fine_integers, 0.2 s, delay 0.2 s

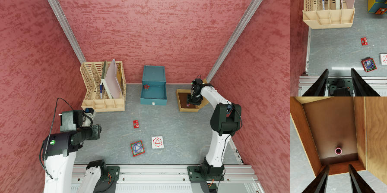R 464 -319 74, 20 -5 -98, -20 -98 0, 45. L 177 321 234, 51 0 -86, 1 -100 1, 56. Camera -47 59 799, 63 -1 -78, 0 -100 1
46389,-31866,7398,30841,-3105,3228,4467,17698,32139,23411,30283,214,8245,5556

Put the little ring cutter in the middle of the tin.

47613,-32119,5393,31061,-1781,3265,4362,17687,32131,23407,30280,213,8238,5674
